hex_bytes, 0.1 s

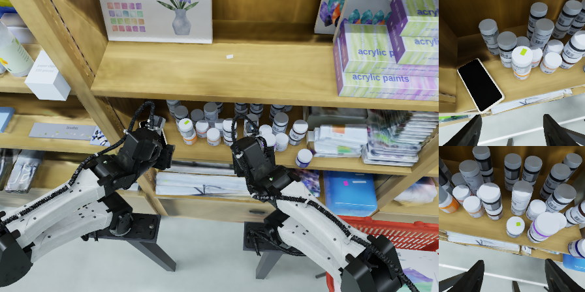R 60 785 424, -4 66 75, 100 -4 9, 67. L -204 785 455, 21 65 73, 95 3 -30, 67. Camera 946, -4 87 50, 100 4 0

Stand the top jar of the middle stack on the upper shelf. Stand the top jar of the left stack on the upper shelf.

80D7B789A82180D7F14C38027FC8847D980F8154C6
